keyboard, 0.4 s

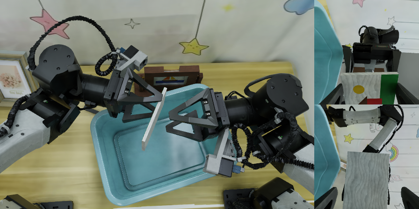R 44 439 115, -99 0 -15, -1 -100 1, 94. L 7 446 153, 97 1 -23, 3 -100 5, 79. Camera 726, 3 95 33, 100 -3 0

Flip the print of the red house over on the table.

R> a9 f4 s3 e1 L> x19
